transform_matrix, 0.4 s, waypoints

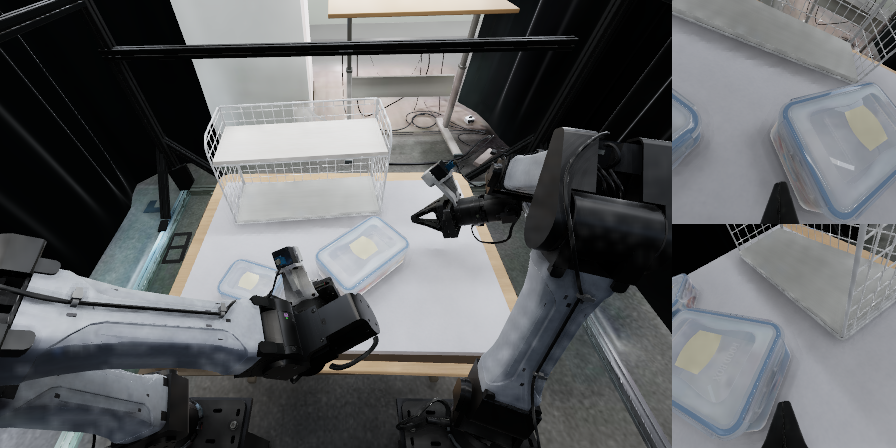R 384 -202 94, 28 81 -51, 85 -46 -27, 0. L 217 18 92, 85 1 -53, 22 -92 33, 0. Camera -55 -34 585, 65 2 -76, 1 -100 -2
right matrix: 0.452 0.848 0.277 0.384 0.359 -0.457 0.814 -0.202 0.817 -0.268 -0.510 0.094; gripper: 0.000
left matrix: 0.487 0.217 0.846 0.217 0.396 -0.918 0.008 0.018 0.779 0.331 -0.533 0.092; gripper: 0.000

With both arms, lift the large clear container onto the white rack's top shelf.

right matrix: 0.453 0.850 0.269 0.391 0.366 -0.453 0.813 -0.172 0.813 -0.270 -0.516 0.059
left matrix: 0.499 0.202 0.843 0.240 0.394 -0.919 -0.013 0.016 0.772 0.339 -0.538 0.054
